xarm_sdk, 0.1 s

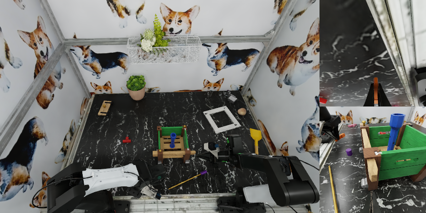R 212 -139 83, 17 93 -31, 98 -18 -1, 0. L 91 177 42, 13 22 -97, -90 44 -2, 5. Camera -130 61 891, 64 -1 -76, -3 -100 -1
right.set_servo_cartesian([212.5, -138.7, 82.9, -178.2, -71.9, 77.6])
right.set_gripper_position(0)
left.set_servo_cartesian([91.2, 177.3, 42.0, -178.7, 14.6, -115.7])
left.set_gripper_position(49)

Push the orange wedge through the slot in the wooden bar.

right.set_servo_cartesian([212.3, -138.7, 82.8, -178.2, -71.9, 77.6])
left.set_servo_cartesian([88.1, 183.6, 51.3, -179.9, 15.8, -116.0])
left.set_gripper_position(0)
